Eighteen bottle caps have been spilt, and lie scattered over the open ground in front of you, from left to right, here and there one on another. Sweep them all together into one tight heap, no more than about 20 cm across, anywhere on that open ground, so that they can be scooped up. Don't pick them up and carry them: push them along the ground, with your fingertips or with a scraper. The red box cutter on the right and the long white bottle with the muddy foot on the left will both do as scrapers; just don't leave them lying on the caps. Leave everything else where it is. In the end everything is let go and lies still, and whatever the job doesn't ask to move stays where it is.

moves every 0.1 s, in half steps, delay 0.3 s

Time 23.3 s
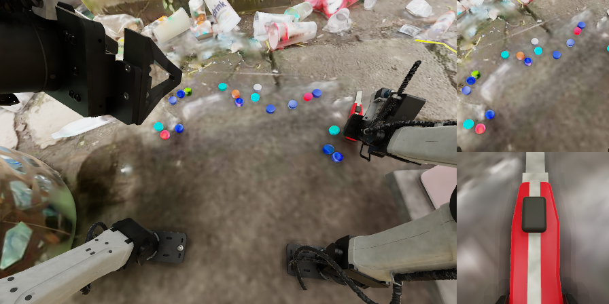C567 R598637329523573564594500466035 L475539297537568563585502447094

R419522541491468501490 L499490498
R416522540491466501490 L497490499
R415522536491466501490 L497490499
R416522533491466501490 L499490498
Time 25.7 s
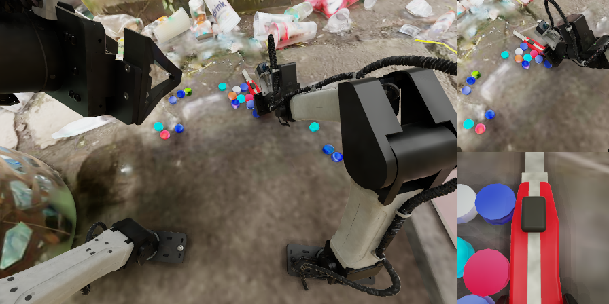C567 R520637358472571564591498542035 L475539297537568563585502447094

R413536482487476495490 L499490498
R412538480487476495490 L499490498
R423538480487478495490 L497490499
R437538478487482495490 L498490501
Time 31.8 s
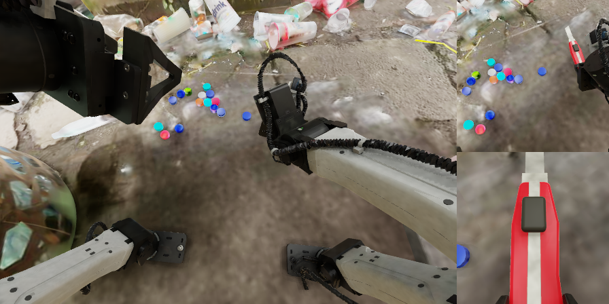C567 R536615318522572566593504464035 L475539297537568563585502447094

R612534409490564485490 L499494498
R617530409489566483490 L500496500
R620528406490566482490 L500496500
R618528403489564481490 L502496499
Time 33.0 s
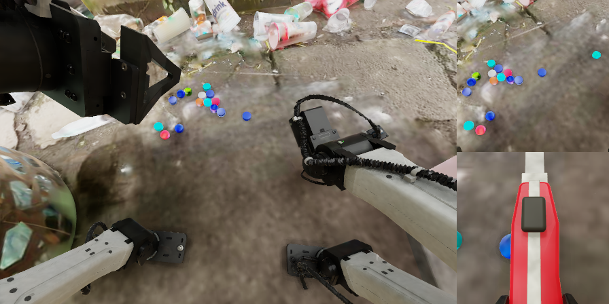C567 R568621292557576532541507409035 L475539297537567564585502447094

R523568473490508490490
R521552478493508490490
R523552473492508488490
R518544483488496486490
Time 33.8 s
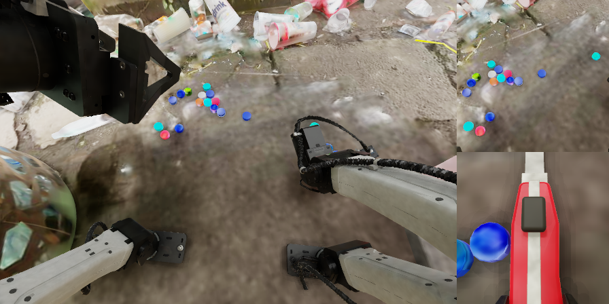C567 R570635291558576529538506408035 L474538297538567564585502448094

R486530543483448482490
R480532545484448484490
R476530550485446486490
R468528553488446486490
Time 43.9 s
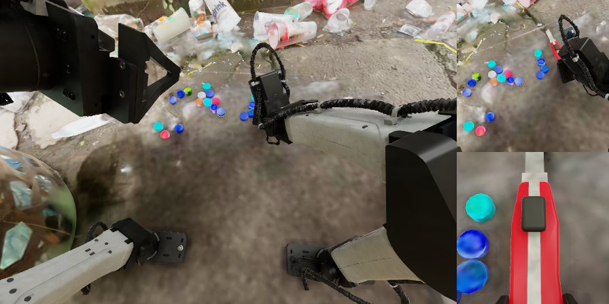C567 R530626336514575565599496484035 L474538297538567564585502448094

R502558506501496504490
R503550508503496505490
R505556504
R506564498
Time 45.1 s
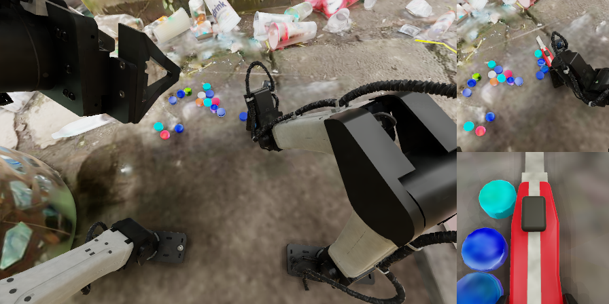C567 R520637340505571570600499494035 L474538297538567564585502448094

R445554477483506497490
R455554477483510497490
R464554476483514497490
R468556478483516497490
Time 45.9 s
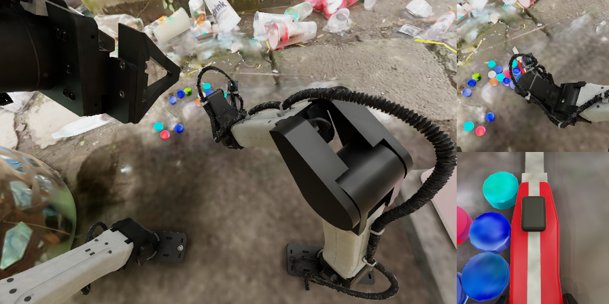C567 R497637341505571570600501492035 L474538297538567564585502448094

R473560470482524495490
R474562469483526492490
R481562469483524492490
R489564469482522491490
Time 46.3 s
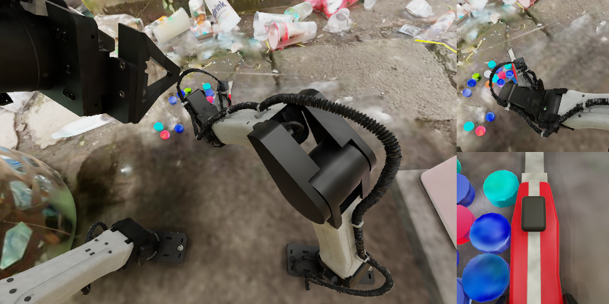C567 R488637341511571570598502483035 L474538297538567564585502448094

R505526468483514490490
R513490469486510490490
R520454472488506489490
R518420480493504490490
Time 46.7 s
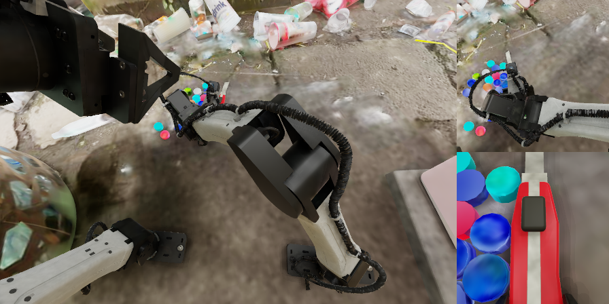C567 R482637341517571568596503473035 L474538297538567564585502448094

R515388487498502494490
R510364493505502497490
R508396494505502497490
R512440492501502494490
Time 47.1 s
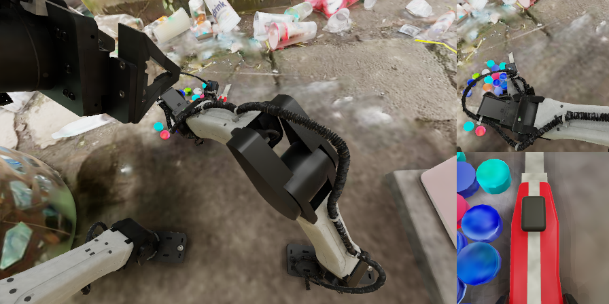C567 R484631338521574564596498472035 L474538297538567564585502448094

R517482489497502492490
R518500490496502491490
R513498494498502494490
R511496495
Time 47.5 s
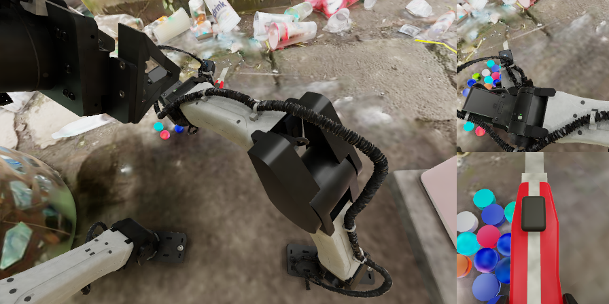C567 R483618339520572566596500472035 L474538297538567564585502448094

R509496496
R509496496
R509496496
R509496496
R511496498
R508496497
R508496497
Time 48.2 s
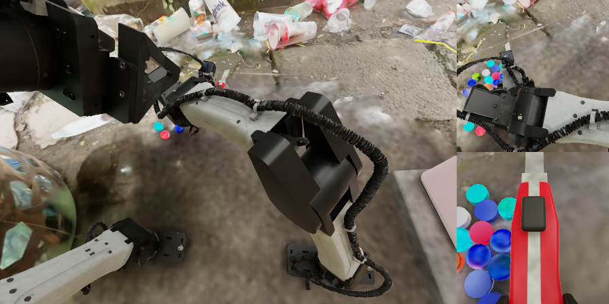C567 R483618338521573566596499471035 L474538297538567564585502448094

R508496497
R506496498
R506496498
R508496497
R506496498
R506496498
R506496498
R506496498
R506496498
R506496498
R504496499
R504496499
R482498484501486497490
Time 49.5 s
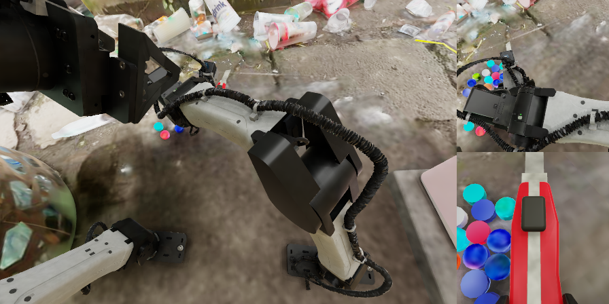C567 R484618338521572566596497472035 L474538297538567564585502448094

R459498468501472497490
R439500452502458499490
R425496450501450502490
R418494454502446506490
R417492460502446506490
R416496458502444506490
R412496456500444507490
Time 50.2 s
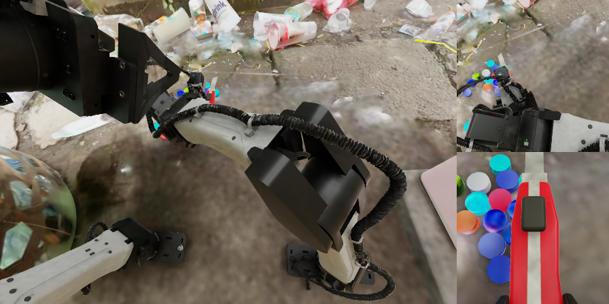C567 R475619329510573568599494492035 L474538297538567564585502448094

R411496454500442507490
R410494452501442509490
R411494451501442509490
R410492450501440509490
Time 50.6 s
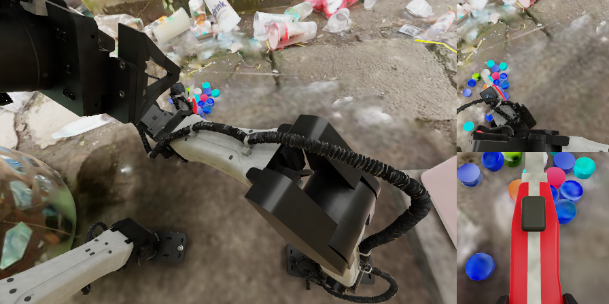C567 R465620322493573567598494516035 L474538297538567564585502448094

R408490449501440509490
R406490448502440511490
R409500448500442510490
R411512447500442510490
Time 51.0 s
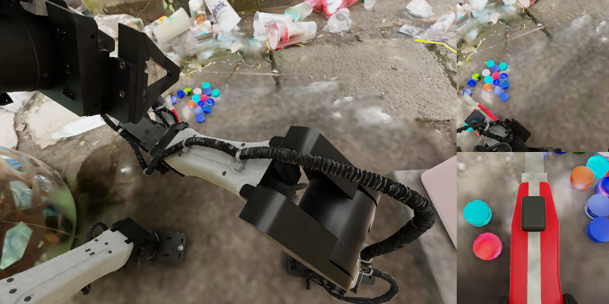C567 R455621314477574563591494541035 L474538297538567564585502448094

R430540458497452507490
R443568469496462505490
R462598480493474500490
R475620485491482497490
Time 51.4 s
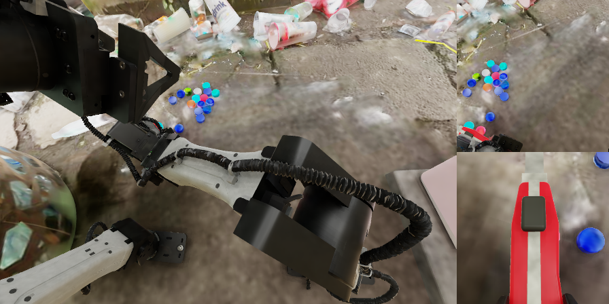C567 R444620307461574555579496561035 L474538297538567564585502448094

R484612487492486498490
R485588488494488502490
R483568492496490505490
R479562495498490508490
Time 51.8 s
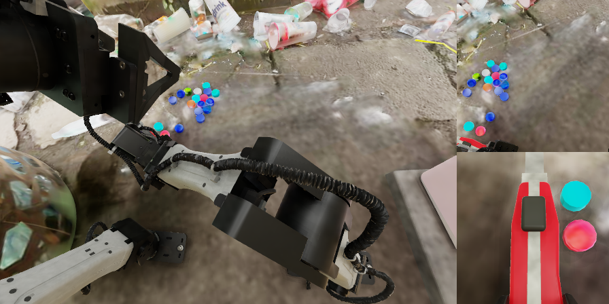C567 R442632306460576551575495566035 L474538297538567564585502448094

R483570492497490507490
R489580491495490503490
R498574504493492500490
R506570520492494496490
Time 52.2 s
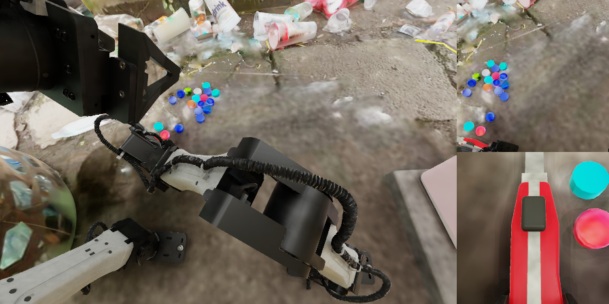C567 R441636307458574552575497566035 L474538297538567564585502448094

R516564542490498492490
R523560562489500491490
R533560577489502491490
R538562578489504491490
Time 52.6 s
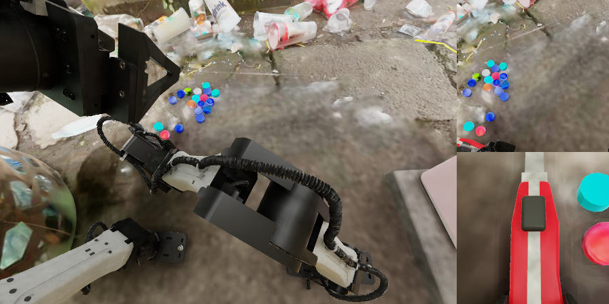C567 R438637309455571553575498566035 L474538297538567564585502448094

R538564573489502491490
R537564569489500491490
R543566567489500491490
R549566566487500492490
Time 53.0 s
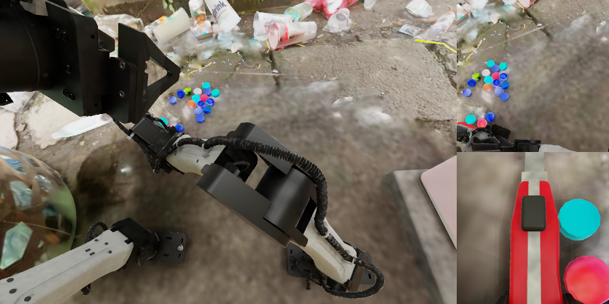C567 R441637323458571556579499561035 L474538297538567564585502448094

R563558557487498492490
R570552547487494492490
R565542528487492492490
R561534512489490491490
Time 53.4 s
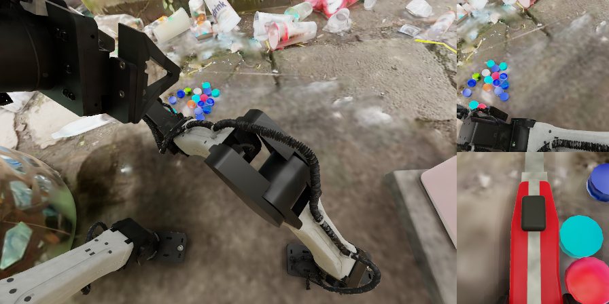C567 R447637335461571558582499557035 L474538297538567564585502448094

R545486496490490492490
R533438488492490496490
R524394489496490498490
R509356496502490506490
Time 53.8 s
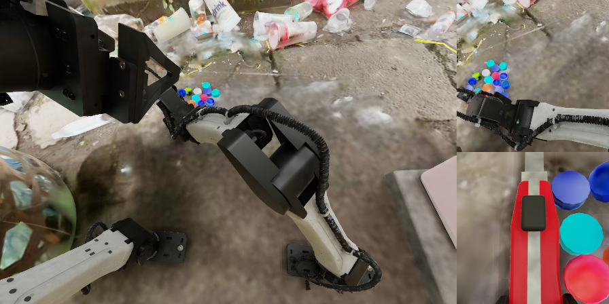C567 R454637340462572557582498557035 L474538297538567564585502448094

R499380503504492509490
R494418509505492511490
R497464507500492507490
R501492504498492504490
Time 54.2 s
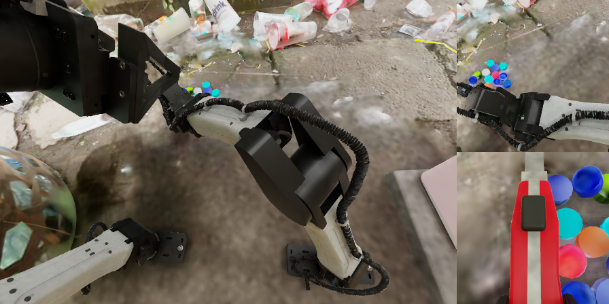C567 R457622338463574556581497558035 L474538297538567564585502448094

R499492506499492506490
R494488509500492507490
R492486510501492509490
R494486509501494509490
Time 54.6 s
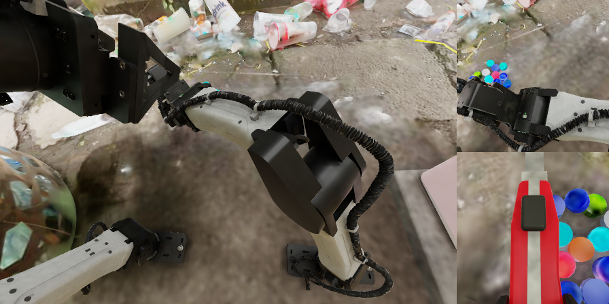C567 R457619338463574556581496558035 L474538297538567564585502448094

R493486512501494509490
R493486512501494509490
R493486512501494509490
R493486512501494509490
R492486510501494509490
R492486510503494508490
R491486508503494508490
R490486507504494507490
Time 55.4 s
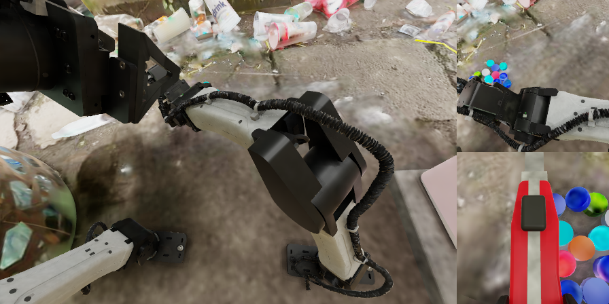C567 R457619338463575555581497559035 L474538297538567564585502448094

R490486507504496507490
R491486508504496507490
R491486508504496507490
R491486508504496507490
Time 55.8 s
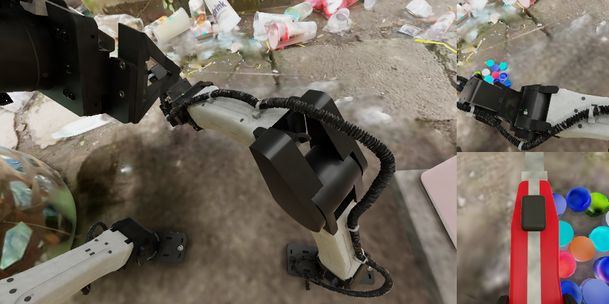C567 R457619338462575554580498559035 L474538297538567564585502448094

R491486508504498507490
R491486508504498507490
R491486508504498507490
R491486508504498507490
R491486508504498507490
R521486517504502507490
R552488523503506505490
R578492527502510503490
R592494525503512501490
R588494523503512501490
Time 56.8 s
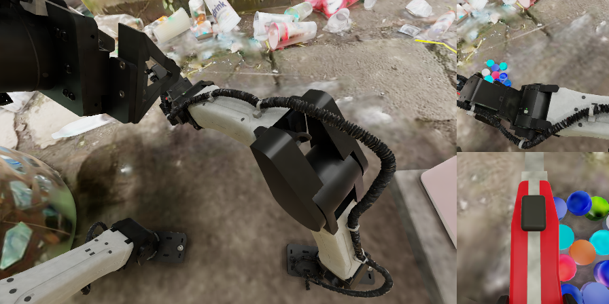C567 R459619340461574555581499559035 L474538297538567564585502448094

R582496517503510501490
R579498517501508502490
R581498515501508502490
R581500515501508502490
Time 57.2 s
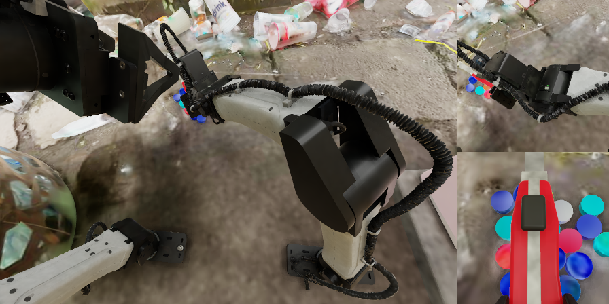C567 R475618345466574558586499551035 L474538297538567564585502448094

R582500514503508501490
R581500515503508501490
R581500515501508502490
R581500515501508502490
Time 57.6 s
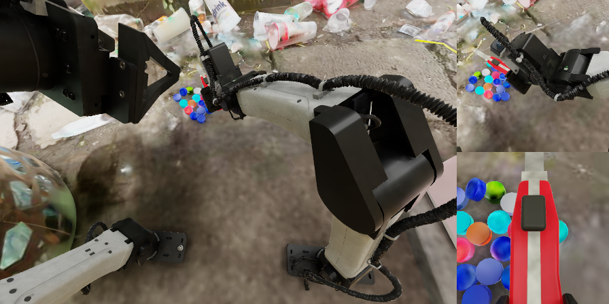C567 R489618349470574561589499545035 L474538297538567564585502448094

R582500514501508502490
R578502512501508502490
R578502512500508500490
R578504512500508500490
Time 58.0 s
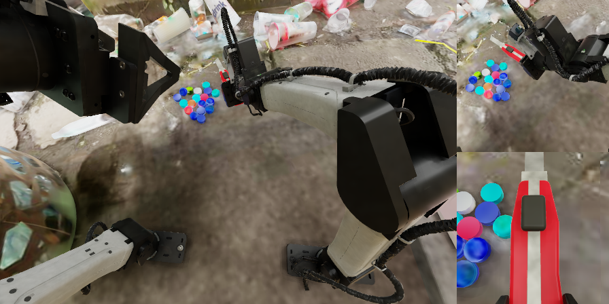C567 R504618353475573563592499538035 L474538297538567564585502448094

R578504512500508500490
R580506511500508500490
R580506511500508500490
R577506510500506500490
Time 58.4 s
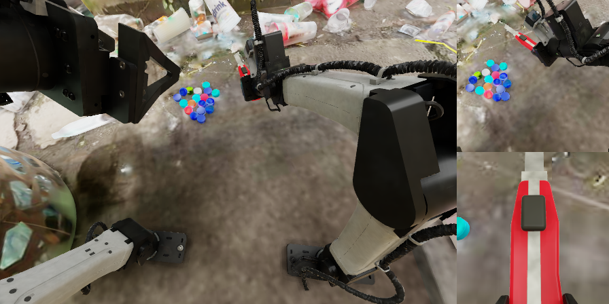C567 R518618357479573565595499531035 L474538297538567564585502448094

R578504512500506500490
R577506513500506500490
R575506514501506502490
R574506517501508502490
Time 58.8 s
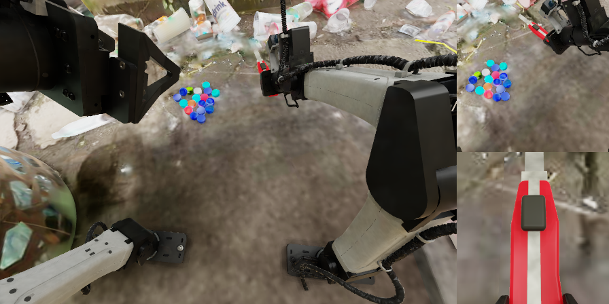C567 R532618360484573567597499524035 L474538297538567564585502448094

R574506520501508502490
R572508524500508500490
R573508530500506500490
R575518529497506502490
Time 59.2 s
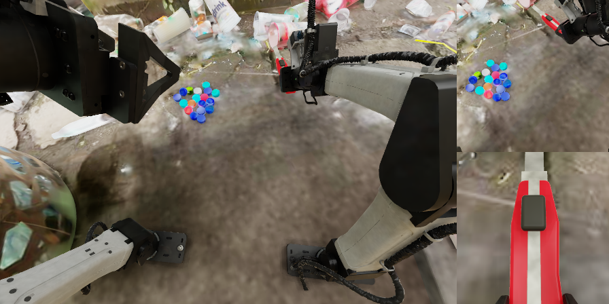C567 R547618362489573568599499517035 L474538297538567564585502448094

R575534524492506503490
R574546517489508502490
R573548515487508502490
R571546515487506502490
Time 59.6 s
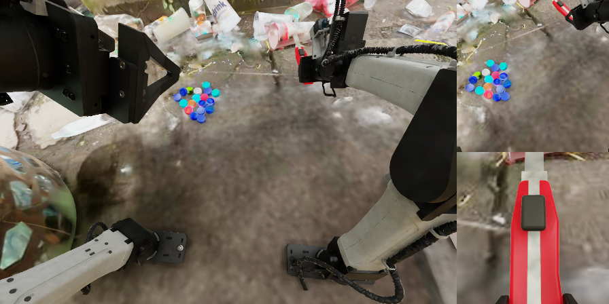C567 R561613368494569572600498510035 L474538297538567564585502448094

R573544515488506503490
R575548514488506503490
R574550513486508505490
R572552514486508505490
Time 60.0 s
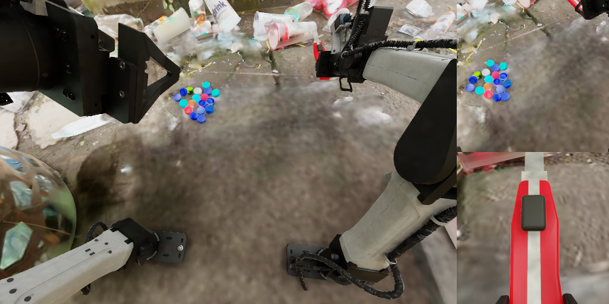C567 R575613372500568573600498503035 L474538297538567564585502448094

R571552512486508505490
R571552512486506505490
R572554514485508506490
R574554513485508506490
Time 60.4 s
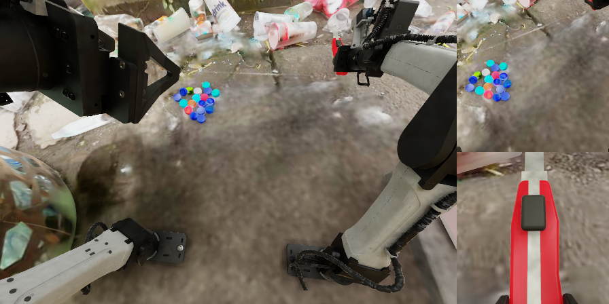C567 R589613376505568573600497496035 L474538297538567564585502448094

R571556512486508507490
R569570509486508507490
R566584508484508508490
R561594507484506508490
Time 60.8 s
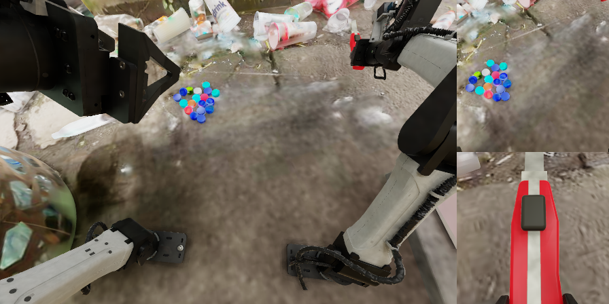C567 R604613380511568573599497489035 L474538297538567564585502448094

R534616501484502508490
R511632495484500508490
R495640496486496507490
R489632498490496507490
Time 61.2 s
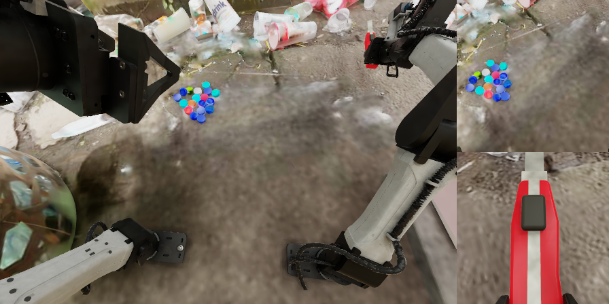C567 R616618383515568572598497482035 L474538297538567564585502448094

R488626496492496506490
R487606495492496506490
R488586496493496504490
R487568495495496503531
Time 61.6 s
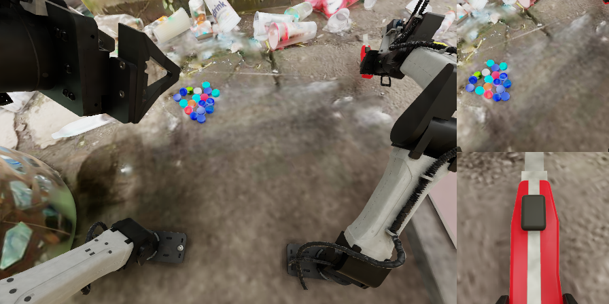C567 R617630383514571569598498482035 L474538297538567564585502448094

R486562493493496504531
R484522487492496506531
R482484481490496507506
R478444464488496508513
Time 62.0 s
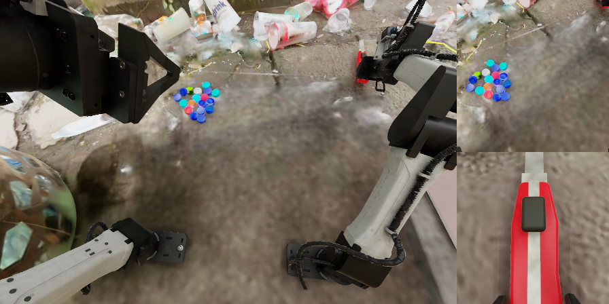C567 R617632384515569571598497482064 L474538297538567564585502448094

R478400450490496507511
R477368431493496504516
R475368413493498504511
R477436424488498508505
